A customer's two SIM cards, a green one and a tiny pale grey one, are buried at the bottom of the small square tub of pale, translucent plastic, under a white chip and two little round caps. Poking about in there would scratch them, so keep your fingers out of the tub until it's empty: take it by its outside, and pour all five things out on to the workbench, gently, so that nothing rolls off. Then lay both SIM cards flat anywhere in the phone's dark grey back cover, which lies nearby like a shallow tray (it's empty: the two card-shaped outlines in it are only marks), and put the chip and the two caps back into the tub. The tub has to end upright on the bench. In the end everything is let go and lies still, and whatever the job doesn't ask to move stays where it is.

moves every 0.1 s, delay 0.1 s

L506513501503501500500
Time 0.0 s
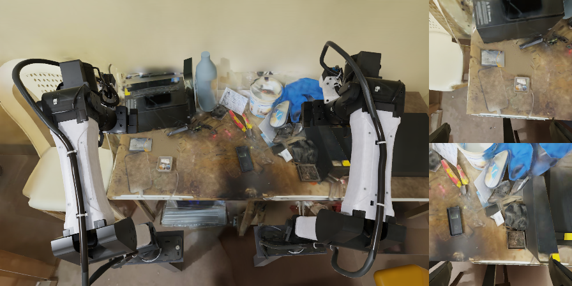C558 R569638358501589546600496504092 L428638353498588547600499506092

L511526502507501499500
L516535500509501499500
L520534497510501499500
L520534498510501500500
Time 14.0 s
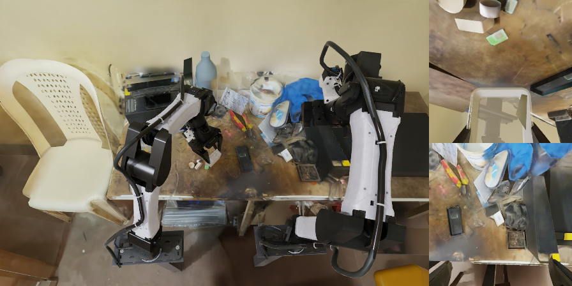C558 R569638358501589546600496504092 L496690349530591472565502576050

L503493500522510523500
L503494501523509522500
L502493502525509521500
L500492501525509520500
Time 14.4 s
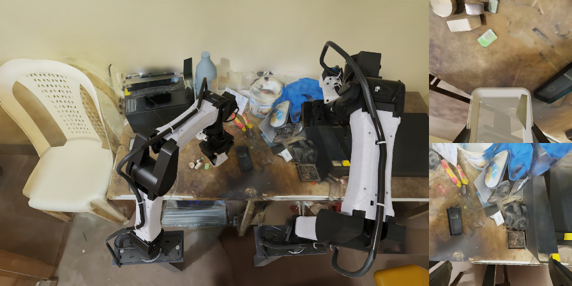C558 R569638358501589546600496504092 L500690348512598484573502568050

L498493501525509520500
L498494502525509520500
L497493503526509519500
L497491504527509518500
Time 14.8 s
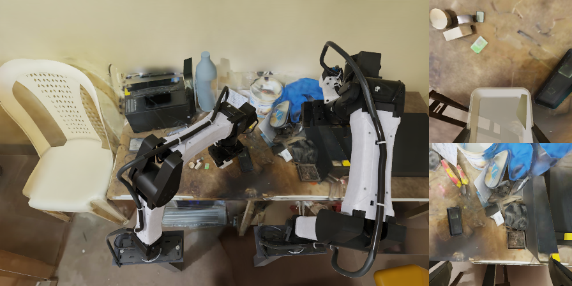C558 R569638358501589546600496504092 L503690347494600507582501557050

L495492505528509517500
L495493506529509517500
L492498507529509516500
L491502508530510515500
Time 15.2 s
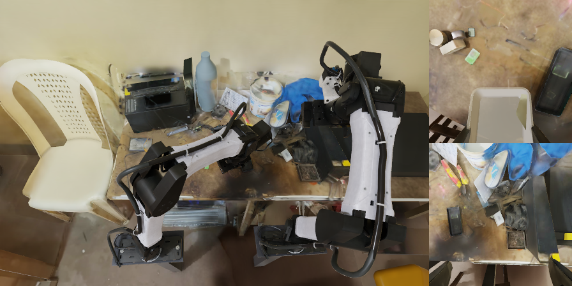C558 R569638358501589546600496504092 L505692348484594530588500547050

L489506508530510515500
L488507507529510515500
L488508507529510515500
L488507507529510515500
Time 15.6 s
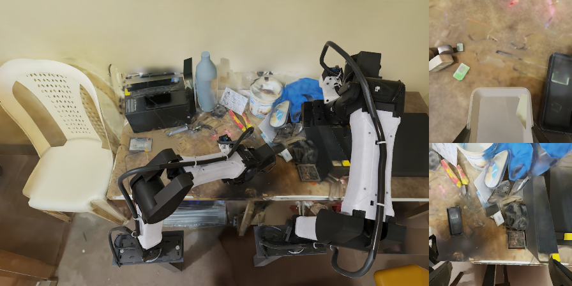C558 R569638358501589546600496504092 L505700349482582554593496537050

L488498505523508513500
L488497504517505511500
L491499505513503508500
L493502503511502507500
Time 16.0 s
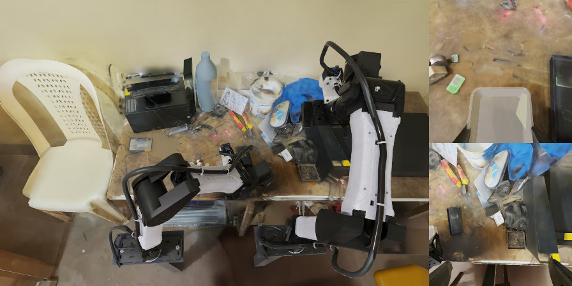C558 R569638358501589546600496504092 L504703351481572566595496531050

L493505501509502507500
L493507500508502507500
L492506499507502507500
L493505499506502507500
